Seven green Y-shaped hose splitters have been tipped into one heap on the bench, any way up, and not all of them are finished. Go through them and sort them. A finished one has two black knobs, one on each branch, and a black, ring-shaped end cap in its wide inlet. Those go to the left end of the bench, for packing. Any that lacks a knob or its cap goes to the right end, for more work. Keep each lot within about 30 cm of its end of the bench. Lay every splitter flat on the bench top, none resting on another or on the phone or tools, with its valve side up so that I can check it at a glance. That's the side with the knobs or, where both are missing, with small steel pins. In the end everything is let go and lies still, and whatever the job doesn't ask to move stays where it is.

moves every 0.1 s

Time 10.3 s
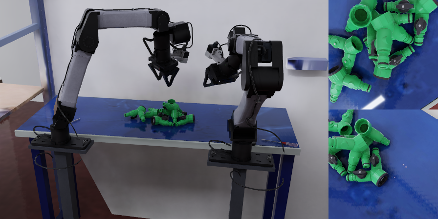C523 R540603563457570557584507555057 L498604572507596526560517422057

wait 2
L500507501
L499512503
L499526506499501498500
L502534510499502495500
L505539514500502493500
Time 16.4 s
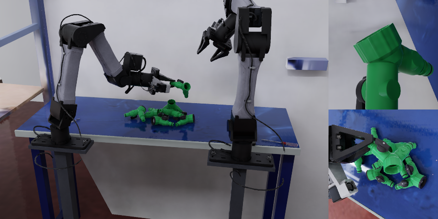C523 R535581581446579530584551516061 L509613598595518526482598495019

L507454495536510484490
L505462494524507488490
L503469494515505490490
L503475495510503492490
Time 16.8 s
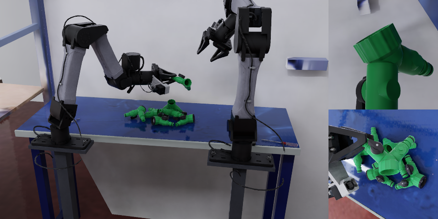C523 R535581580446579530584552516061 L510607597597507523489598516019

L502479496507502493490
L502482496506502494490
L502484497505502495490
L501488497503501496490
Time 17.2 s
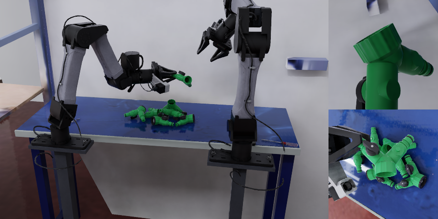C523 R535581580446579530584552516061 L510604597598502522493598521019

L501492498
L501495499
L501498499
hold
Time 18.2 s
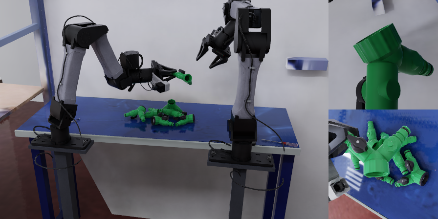C523 R534589580444579526583555512061 L510602597598500522495597522019

R476524513504501514500
R470523518506501514500
R468517522507500511500
R469514524508501508500
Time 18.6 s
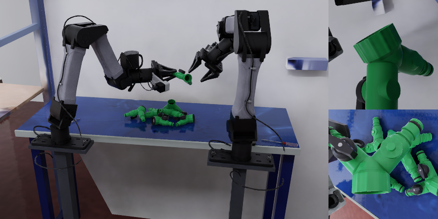C523 R526601581437573525577563510061 L510602597598500522495598522019

R475508524508501506500
R480509521505501505500
R487507518503502503500
R491505514503502502500
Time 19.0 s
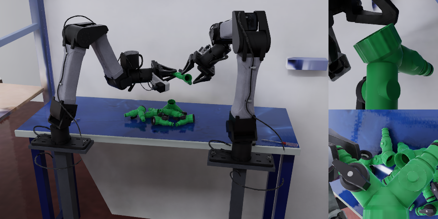C523 R519604585435570528575565513061 L510602597598500522495598522019

R495503510502501501500
R499502508
R500502508
R500502507
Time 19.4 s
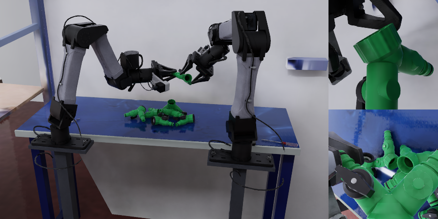C523 R519604586434570529575565513061 L510602597598500522495598522019

R500502507
R501501507
R501501506
R501499504
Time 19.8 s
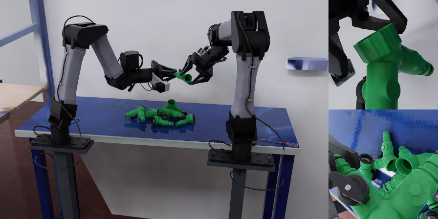C523 R518605587434570529575565513061 L510602597598500522495598522019

R501498503
R501497502
R501498502
R501498502
R501498502
R501498501
R500498501
R500498501
R500498501
R501498501
R500498501
hold
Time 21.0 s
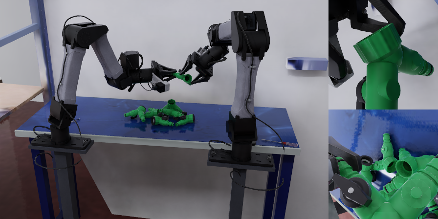C523 R518605587434569529575565513061 L510603597598500522495598521019

R500499500501500500460
R501500500500500500460
R500500500500500501460
R498498499500499502468
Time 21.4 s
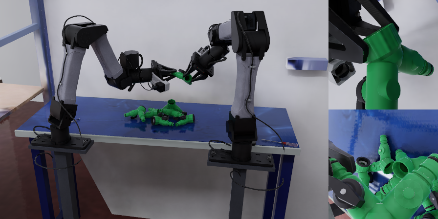C523 R519605588435570530576564512033 L510602597598500522495598522019

R498498499500499502468
R498498499500499502468
R497498499
R497498499
R497498499
R498498499
R498498499
R498499499
R497499499
R498499499
R498499499
R498499499
R498499499
R498499499
R498499499
R498499499 L500501500500500501522
R498499499 L500501500500500501522
L500501500500500501518
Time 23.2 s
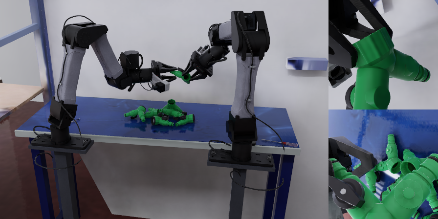C523 R518604587432567529573567514033 L510602597598501522495598521039

R503504500500502497490
R503504500500501497490
R503504501500501497490
R503504501500501497490
R503504500500501497490
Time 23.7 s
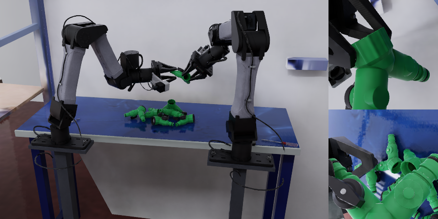C523 R518604587432567529573567514033 L510603597598501522494598521039

R507503501500501497490 L494499499
R510503502500501497490 L489499498
R522500501501502496490 L482502495494500502500
R533497499501503495490 L476506490487499504500
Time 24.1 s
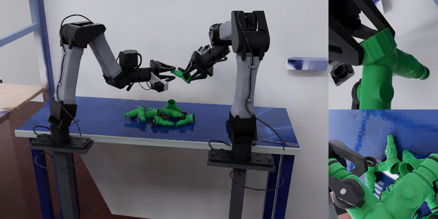C523 R520604588433567530573567514033 L508602595597502522493598520039

R552500497502508491490 L482513489471497510500
R563503492503511488490 L490519488457495514500
R574513490505516482490 L501527487445490520500
R581526488504520477490 L507534488438486525500
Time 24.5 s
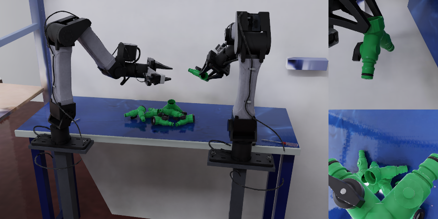C523 R539605589444570543580560507033 L506601591595521521482597487039

R586537491503523473490 L510538488437480530500
R589538498504524471490 L505543489438476535500
R592534502505524469490 L500548487441472539500
R594530505505524468490 L497555486444470543500
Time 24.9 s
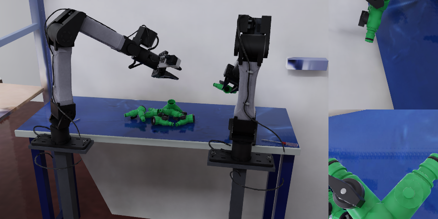C523 R563618586472580553591540487033 L514601589582554517467571438039

R594526505504523468490 L493564484448468548500
R593525505503522469490 L489565481452466551500
R586528504501520472490 L485558480461466551500
R580533502498519474490 L482551479468467550500
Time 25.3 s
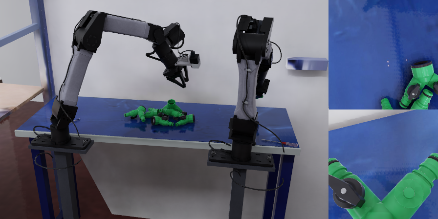C523 R587626588503581558593519469033 L521611586551586507468526409039

R563537500498515478490 L476544481476473543500
R551539500498512482490 L473539484482478537500
R536539499499509486490 L469533488487484528500
R526537500500507489490 L475525493491489520500
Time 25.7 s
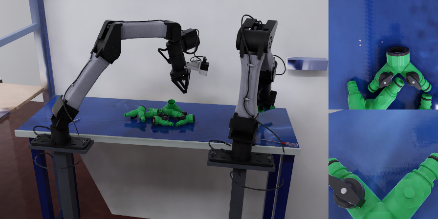C523 R597640588516582556592508461033 L519617583526597501480506402039

R520528500501505491490 L480522494494493513500
R518520500501504492490 L487520497495495510500
R517510500501504493490 L491520498496496508500
R515507498500504494490 L492519498496497507500
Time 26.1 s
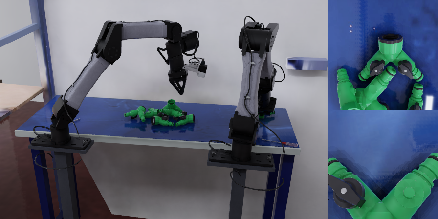C523 R599645589519579558592506461033 L516618582520598499483502402039

R513507494498504495490 L495517500497497506500
R513507493497504495490 L497512500498498504500
R512508491496504496490 L498506501
R512508491496504496490
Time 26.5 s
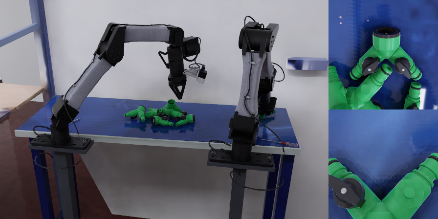C523 R599645590520578559592506461033 L515623581515599497485499401039

R512508491496504496490 L501497501
R510507492496504497490 L501497501
R506506493496503498490 L501497500
R503506493497502499490 L501498500
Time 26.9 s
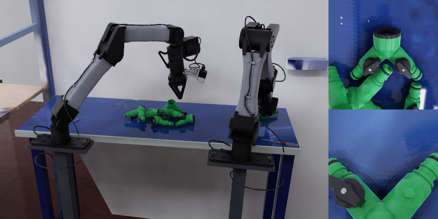C523 R602645589524578558591503459033 L515623581515599497485499401039

R501506493497501500490
R500506494497501500490
R499506494497501501490
R499506494497501501490
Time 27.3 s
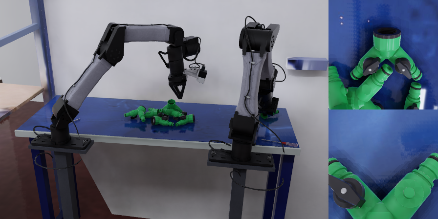C523 R602645589525578558591502458033 L515623581515599497485499401039

R498506495497501501490
R498506495497501501490
R498506495497501501490
R498506495497501501490
R499505495497501501490
R499505495497501501490
R498505495497501501490
R499505495
R499505496
R499504496
R499504496
R499504497
R499504497
R499504497
R499504497
R499504497
R499503497
R499503497
R499503497
R499504497498500500522 L504502499500501499528
R499503497498500500522 L507505498500501498528
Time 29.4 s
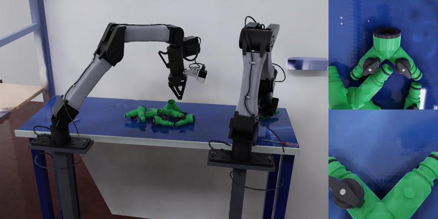C523 R603647588526579555590500456044 L515623581515599497485499401059

R499502498499499501519 L514513497500501498515
R498493507504497501500 L520522495500501497500
R497488508504497501500 L525535492499501497500
R497483508505497501500 L528549492498501498500
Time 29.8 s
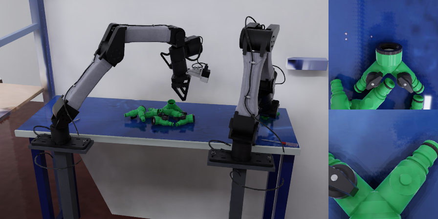C523 R603648586527581553590499455053 L520623581520598499483502401067

R496470507505497501500 L522560493
R496456505504497501500 L517564494497500502500
R492440498505496501500 L512557495497499501500
R490426498509496500500 L511550496
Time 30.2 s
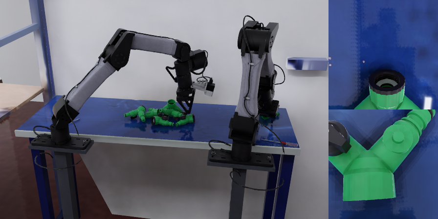C523 R600646578525587542589497454053 L524637580520598498483502402067

R489417499515495498500 L510542497
R488418498518495497500 L508538496
R490432500517495498500 L505534495497500502500
R490446503516495498500 L501531494497500502500
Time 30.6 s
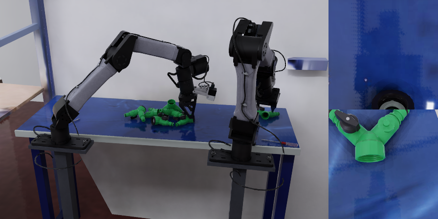C523 R597631570526586544589497454053 L527642580522598499483503401067

R493461510514495499500 L500527494497500503500
R496466517515494499500 L499524494497500503500
R498468522516495498500 L499523494497500503500
R500466525517495498500 L499523494497500503500
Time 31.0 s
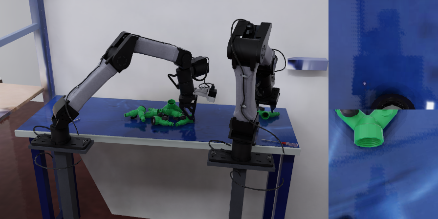C523 R595631567525588541589496454053 L527643580522598499483503401067

R500465526518495497500 L499522494497500503500
R500465527519495497500 L498519494497500502500
R500466527518495497500 L498513495497500502500
R501471525516495498500 L499505497
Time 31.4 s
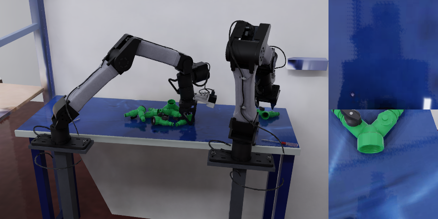C523 R595627568526585546589497454053 L526648579519598497483500401067

R501479523513495499500 L501501498
R502483520511496499500 L501498499
R503485516509498498500 L501496499
R504488512506499498500 L501496500
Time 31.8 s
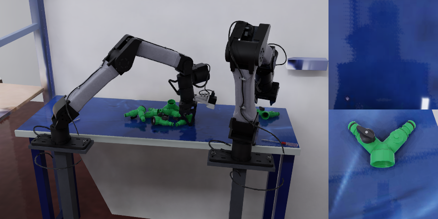C523 R595624572524581553591501458053 L526649579519598496483499401067

R504491508504500498500 L501496500
R503494504 L500496501
L501497501
L501497501
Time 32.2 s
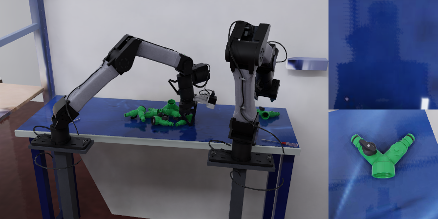C523 R596622574525579556591501458053 L526649579519598496483499401067

R500501498 L501496501
R500501498 L501497501
R500501498
R500501498
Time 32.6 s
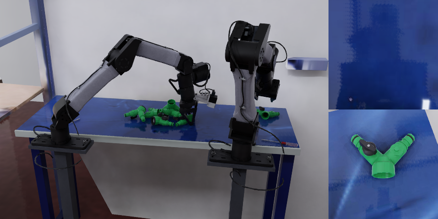C523 R596622574525579556591501458053 L527648579520598496483500401067

R500501498
R500501498
R500502499
R500502499
R500502499
R500502499 L499500500500500500460
R500502499 L499500500500500500460
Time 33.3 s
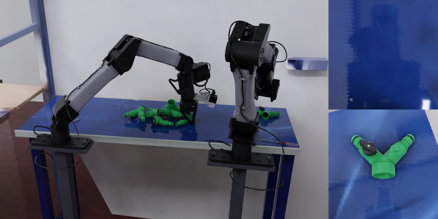C523 R596622574525579556591501458053 L527648579520598496483500401041

R499502499 L499500500500500500460
R499502499 L498500500501500500467
R499502499 L498500500501500500467
R499502499 L498501500500500500467
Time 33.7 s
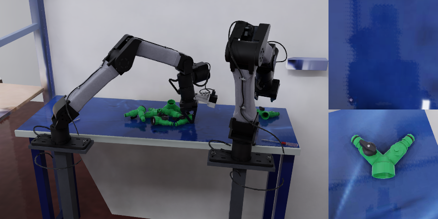C523 R596622574525579556591501458053 L527648579520598496483499401034

L498501500
L498501500
L498501499
L498501499
hold
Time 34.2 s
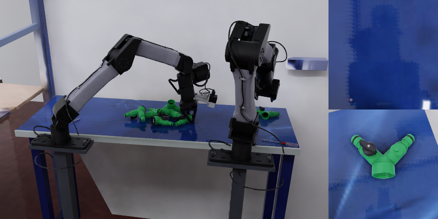C523 R596622574525579556591501458053 L527648579521598496483500401034

hold
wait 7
R494501499499499501500 L499497500
R487501499498498502500 L499493500
R471500499496495503500 L499478500
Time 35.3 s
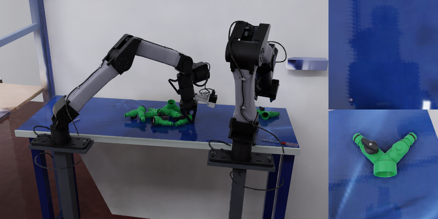C523 R594623574523580555591501459053 L527648579520598496483500401034

R456499499495492505500 L499463499500500500490
R445496498494490505500 L498441501502499497490
R442494497493490505500 L499424504504498493490
R441493497492490504500 L483418509504493492490
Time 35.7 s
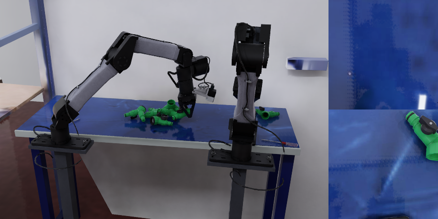C523 R575623575511584552596504474053 L524638577518598495483498401034

R442493497492490504500 L470415514505489491490
R443494496492490503500 L448427523503482494490
R444496495491490502500 L431444528501476498490
R444498496489490500500 L423465530500472501490
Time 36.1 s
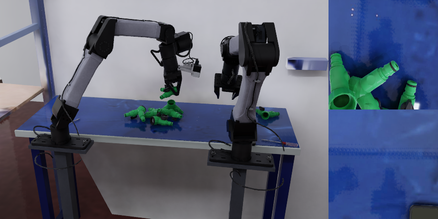C523 R554620575500588548599505491053 L508618583523597500500500400034

R444500496489491499500 L421477529500470502490
R445500496489491498500 L422485529500468502490
R446500495490492497500 L423488531502467502490
R447499496490493496500 L423491533503464501490
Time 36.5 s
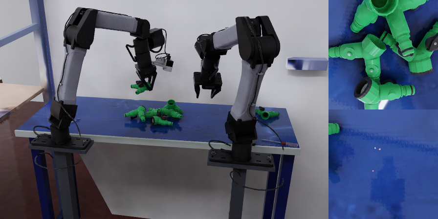C523 R534620575493592540600505506053 L479617590516599500533495406034

R446500497491494495500 L423493534504463501490
R447500497491496494500 L424494535504462501490
R447501496492496493500 L425495537505461501490
R448501496492498492500 L428501536506462502490
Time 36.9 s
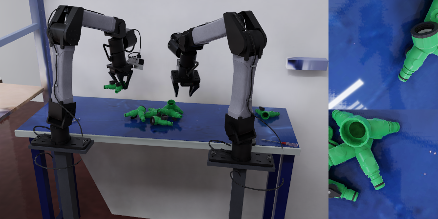C523 R513619576492594533599502517053 L452619597512599502568493427034

R449502495492498491500 L431506534505463502490
R450502495493500490500 L436512532506465502490
R452503494493500490500 L440516533506467503490
R453504494494501489500 L444520532507470503490
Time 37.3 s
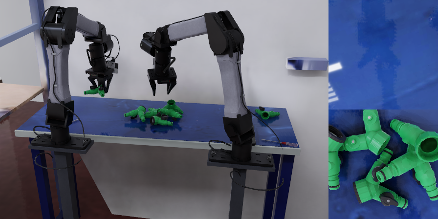C523 R491617577494595529598499522053 L430626603507600502590494456034

R454504494494502488500 L447522532507472503490
R458506493495503487500 L458531529506478503490
R463507492495503486500 L469538526505483503490
R479508491495503486500 L483542522505490503490
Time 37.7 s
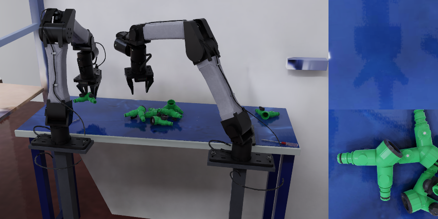C523 R471616578497596528597496523053 L418636606506600503597495477034

R491508491495504487500 L491540521506494503490
R507509491495504488500 L494529521507497503490
R514509492496503489500 L495521522508498503490
R515510492497502490500 L495512521508498503490
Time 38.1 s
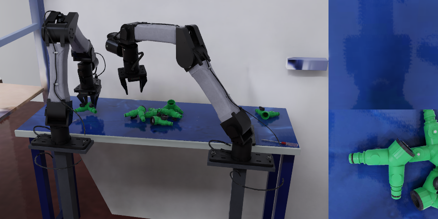C523 R468616577502597526597493522053 L417646606505600504598496479034

R512509494498501491500 L495507519507498503490
R510509495498501492500 L494504517505498503490
R509509495498501493500 L494503515504498503490
R507508496498501494500 L494502513503498503490
